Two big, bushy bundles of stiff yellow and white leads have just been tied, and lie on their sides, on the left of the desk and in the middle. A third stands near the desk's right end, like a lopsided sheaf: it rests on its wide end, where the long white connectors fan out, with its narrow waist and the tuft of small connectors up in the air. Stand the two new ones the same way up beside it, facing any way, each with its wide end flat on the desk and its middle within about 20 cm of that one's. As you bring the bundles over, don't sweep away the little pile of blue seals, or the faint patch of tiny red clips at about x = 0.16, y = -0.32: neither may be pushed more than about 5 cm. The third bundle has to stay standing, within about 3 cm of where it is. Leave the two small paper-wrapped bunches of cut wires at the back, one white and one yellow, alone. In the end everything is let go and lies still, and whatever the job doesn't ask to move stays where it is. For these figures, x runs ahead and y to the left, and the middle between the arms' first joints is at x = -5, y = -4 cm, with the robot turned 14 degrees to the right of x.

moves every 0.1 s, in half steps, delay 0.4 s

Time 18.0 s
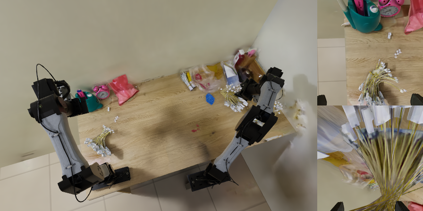C562 R610715392469583547448527419057 L406676341489590543596499527092

R505560488484500501490
R505558488484500501490
R505558488484500501490
R505552488486502501490
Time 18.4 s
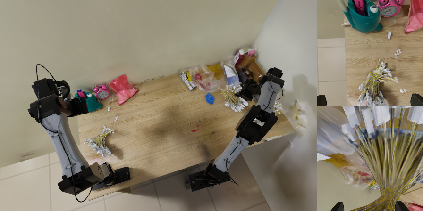C562 R611716392469583547448527419057 L406676341489590543596499527092

R505532490490502499490
R504510496
R504510496
R502508496
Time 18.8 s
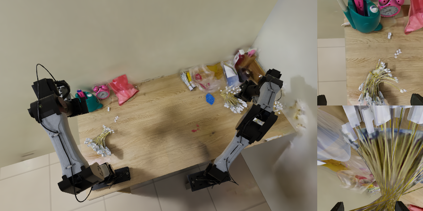C562 R611722391468584543448522418057 L406676341489590543596499527092

R502508496
R502508496
R502508496
R500506496
R500506496
R500506498
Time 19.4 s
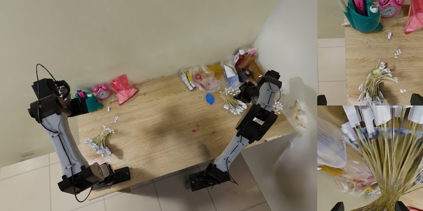C562 R611723391468585543448522417057 L406676341489590543596499527092

R500506498
R500506498
R500506498
R498504498
R498504498
R498504498
R498504498
hold
R500502498498500500536
R498502498498500500536
R500500502500500500527
R497482510506498500500
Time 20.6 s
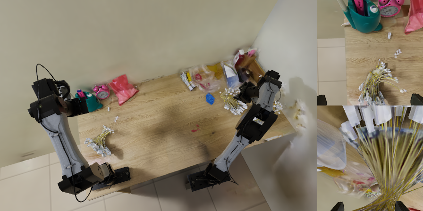C562 R611723391469585542448522417057 L406676341489590543596499527092

R497474510508498501500
R497476510508498499500
R499476512510498499500
R499476512510498499500
